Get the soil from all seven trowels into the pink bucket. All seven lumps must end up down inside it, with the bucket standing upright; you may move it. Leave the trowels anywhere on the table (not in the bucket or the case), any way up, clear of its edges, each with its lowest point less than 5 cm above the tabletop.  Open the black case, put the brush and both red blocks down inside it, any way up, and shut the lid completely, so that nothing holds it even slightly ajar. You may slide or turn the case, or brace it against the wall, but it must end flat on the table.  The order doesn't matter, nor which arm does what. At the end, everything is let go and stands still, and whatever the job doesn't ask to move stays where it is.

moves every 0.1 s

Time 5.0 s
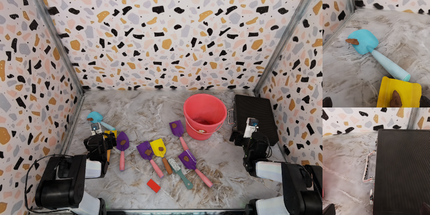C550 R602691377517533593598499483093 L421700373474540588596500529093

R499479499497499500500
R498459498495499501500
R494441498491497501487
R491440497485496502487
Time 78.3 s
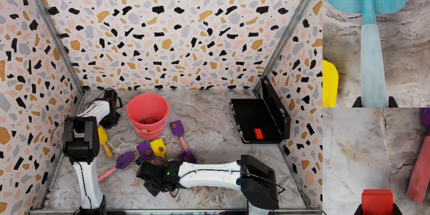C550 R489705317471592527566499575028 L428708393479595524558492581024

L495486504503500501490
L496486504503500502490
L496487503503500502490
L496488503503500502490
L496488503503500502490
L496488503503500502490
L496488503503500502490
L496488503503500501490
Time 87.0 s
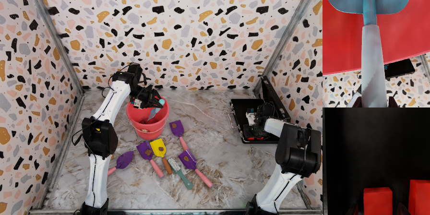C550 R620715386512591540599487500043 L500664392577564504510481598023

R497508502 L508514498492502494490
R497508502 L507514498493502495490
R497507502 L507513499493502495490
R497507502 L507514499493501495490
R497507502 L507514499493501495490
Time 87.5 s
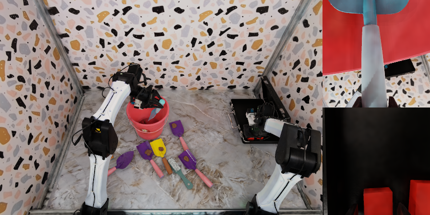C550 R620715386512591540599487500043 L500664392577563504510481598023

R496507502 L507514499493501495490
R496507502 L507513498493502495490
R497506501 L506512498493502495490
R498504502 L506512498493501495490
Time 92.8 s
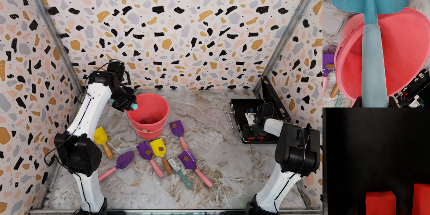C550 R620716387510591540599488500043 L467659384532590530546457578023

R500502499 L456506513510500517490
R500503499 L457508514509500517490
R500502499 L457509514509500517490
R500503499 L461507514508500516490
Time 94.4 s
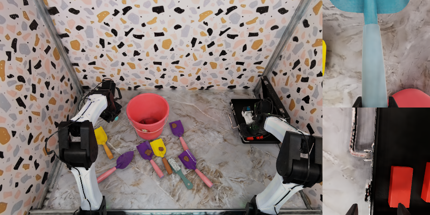C550 R608705379504593537599492508043 L435694395493595531556478580023

R460483483502496504500 L475523516503499514490
R461485482503496504500 L476523514503499513490
R458486480502496505500 L477525513503499513490
R469486486503497504500 L480517510503499512490
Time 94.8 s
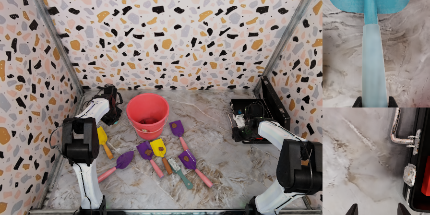C550 R596705374499593536599496515043 L432704396487595530557482580023

R470485488504498504500 L482515508502499511490
R467487485503497504500 L483515507502499510490
R459487482503496505500 L484519505501499509490
R469485488504497504500 L485515504500500509490
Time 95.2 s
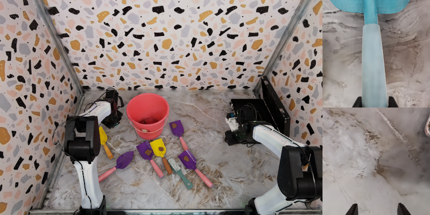C550 R585704369493593535598499520043 L431711397485595529557485581023

R470486488504498504500 L485513501500500508490
R468487486504498505500 L485510500500500508490
R459488482504496505500 L485512497499500508490
R469487488505497504500 L486508499499500508490
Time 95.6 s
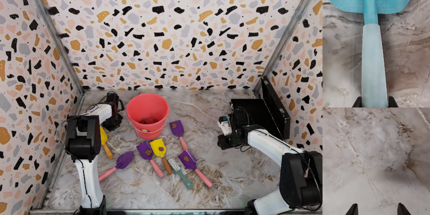C550 R576704364489593534597502525043 L431716395485595527557487581023

R470485490506498505500 L487505501500500508490
R468485490506498506500 L487501503501500508490
R460486486506496506500 L487501502501500508490
R469486490506497505500 L487501502500500507490
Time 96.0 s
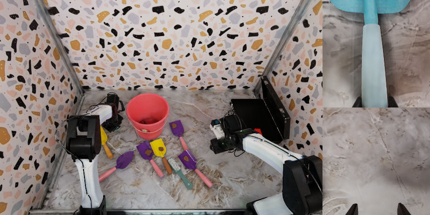C550 R564704359483592534595505532043 L431717395484595527557487581023

R470486491506498506500 L488502501500500507490
R468485490506498506500 L488503500499500507490
R460485486507497507500 L488504500499500507490
R468485490506498506500 L488504500499500507490
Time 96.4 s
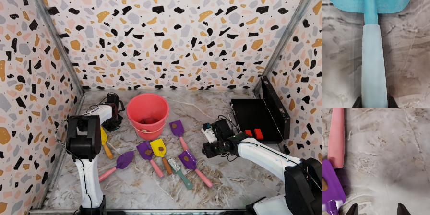C550 R553703353477591534592508538043 L430718396483595528557487581023

R471486491506499506500 L489504499499500507490
R468485491507499507500 L489504499499500506490
R461485487507497507500 L489504498498500506490
R469485490507498506500 L490504498498500506490
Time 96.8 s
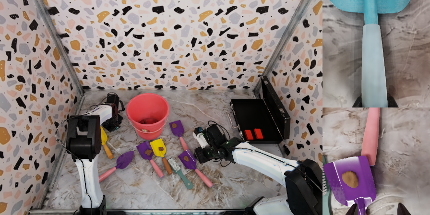C550 R544703349472590534589512543043 L430718396483594528557486581023

R470484492507499507500 L490504497498500506517
R469484492508499507500 L490503498498500506517
R464484488508498507500 L490503498498500506512
R470484492508499507500 L490503497498500506500
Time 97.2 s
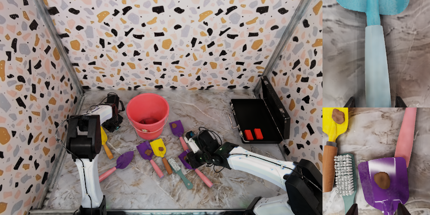C550 R532702343465588533585515550043 L430718396483594528557486581039

R476486493507499506500 L490503497498500506500
R481488494506500504500 L490503497498500506500
R482490492505499503500 L490503497498500506500
R485491494504499503500 L490503497498500506500
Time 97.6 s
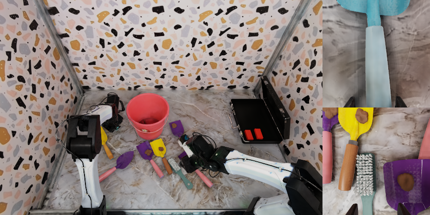C550 R525702338461586533582516554043 L430718396482594528557487581039

R488491497504500502500 L490503497498500506500
R490492499504500502500 L492502497498500504500
R490492499504500502500 L495503497498500503500
R490490500504500502500 L496502497
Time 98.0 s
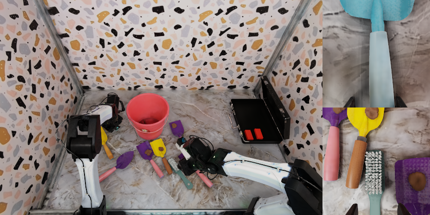C550 R523703336460586531581517557043 L428718396479594528558489581039

R489490500504500503500 L496502497
R489489500505500503500 L497502497
R490488502505501503500 L497502498
R493488504505502503500 L497502498
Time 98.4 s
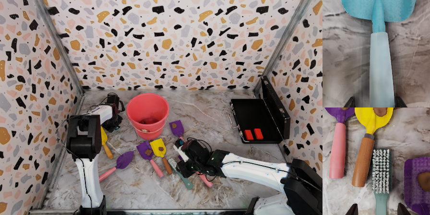C550 R521703334460586530579517558043 L428718396478594528558489581039

R495488506505502503500 L498502498
R495488507505502503500 L498502498
R496489506504502502500 L498502498
R496489506504502502500 L498502498
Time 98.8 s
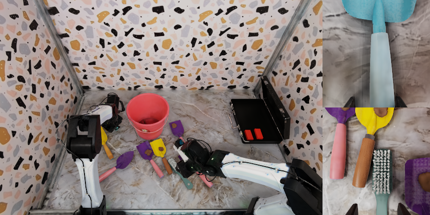C550 R521703334460586530580517558043 L428718396478594528558490581039

R496489506504502502500 L498502498
R496488506505502503500 L498502498
R496487506505502503500 L499502498
R496487506505502503500 L499502499
R496488506505502502500 L499502499
R496488506505502502500 L499502499
R496488506504502502500 L499502499
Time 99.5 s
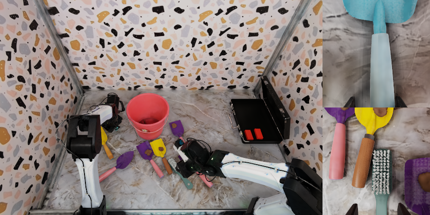C550 R521703334460586530580516558043 L428718396478593528558490581039

R496488506504502503500 L499502499
R496488506504502503500
R496487506504502503500
R496487506504502503500
R496487506504502503500
R496487506504502503500
R496487506504502503500
R496488506504502503500
R496488505504502503500
R495489504504501503500
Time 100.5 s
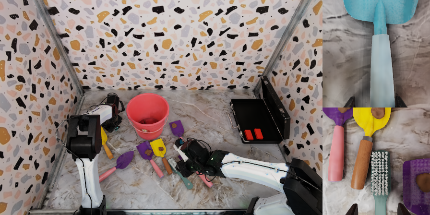C550 R521703335460586532581516557043 L428718396477593528558490581039

R496489503503500502500
R496490503503500502500
R496490503503500502500
R497492502502500502500
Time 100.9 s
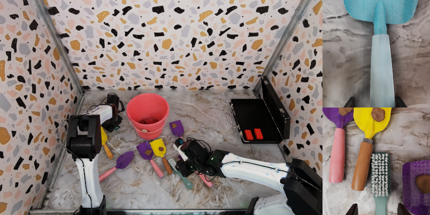C550 R521702335460586533581516557043 L428718396477593528558490581039

R497492502
R497492501
R497492501 L501494494498500500500
R497492501 L502487488496500500500
R497492501 L503474483494500500500
R497492501 L505462481494500499500
